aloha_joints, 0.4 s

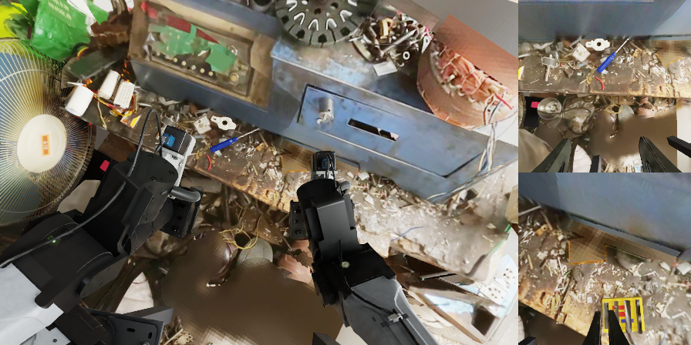R joints 29 80 30 -3 11 15, 298 -103 50, 61 12 -78, 18 -98 -1, 8. L joints -29 62 42 -36 -9 -13, 259 118 138, 57 -13 -81, -23 -97 0, 63. Camera 135 -30 708, 28 5 -96, 16 -99 0
[-0.506, 1.075, 0.737, -0.628, -0.162, -0.228, 0.68, 0.500, 1.391, 0.528, -0.058, 0.187, 0.263, 0.09]

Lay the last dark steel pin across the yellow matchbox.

[-0.506, 1.075, 0.737, -0.628, -0.162, -0.228, 0.69, 0.404, 1.065, 0.543, -0.383, 0.126, 0.180, 0.13]
